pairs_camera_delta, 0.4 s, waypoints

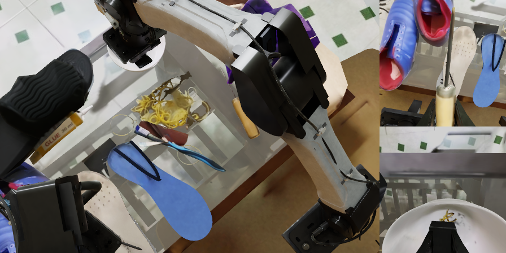R -110 -153 778, -14 17 97, 75 -62 22, 21. L -156 171 553, -19 12 97, 63 -75 21, 22. Camera 746, 0 -27 -96

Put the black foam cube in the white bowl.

R: position x=+0 y=-6 z=+0 rotation rx=+1.2 ry=+0.6 rz=-0.7 grip=-3 | L: position x=+0 y=-1 z=-1 rotation rx=+0.0 ry=-0.2 rz=+0.0 grip=-11
